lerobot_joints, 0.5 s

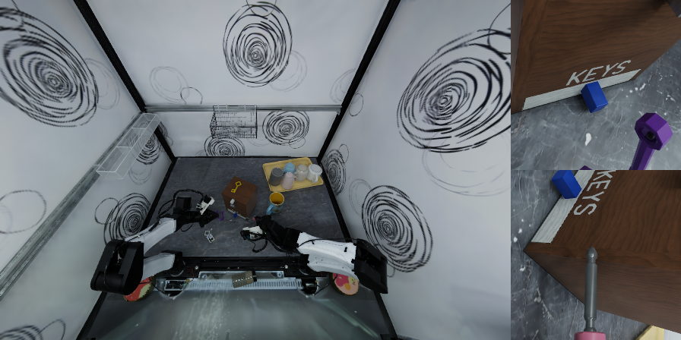R joints 61 57 22 -3 21 -61, 196 -76 116, 68 47 -56, 57 14 81, 13. L joints -7 70 24 -9 49 20, 230 145 91, 28 -80 -53, -76 -52 39, 6. Camera -121 -57 892, 64 -1 -77, -1 -100 1
{"right_j1.pos": 61.4, "right_j2.pos": 57.0, "right_j3.pos": 21.9, "right_j4.pos": -2.6, "right_j5.pos": 21.3, "right_j6.pos": -61.2, "right_grip.pos": 14, "left_j1.pos": -7.4, "left_j2.pos": 69.7, "left_j3.pos": 24.0, "left_j4.pos": -9.4, "left_j5.pos": 49.2, "left_j6.pos": 20.0, "left_grip.pos": 6}

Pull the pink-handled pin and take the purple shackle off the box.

{"right_j1.pos": 39.9, "right_j2.pos": 55.8, "right_j3.pos": 27.1, "right_j4.pos": -22.0, "right_j5.pos": -13.2, "right_j6.pos": -64.2, "right_grip.pos": 0, "left_j1.pos": 1.2, "left_j2.pos": 78.9, "left_j3.pos": 33.5, "left_j4.pos": -28.7, "left_j5.pos": 49.5, "left_j6.pos": 13.4, "left_grip.pos": 0}
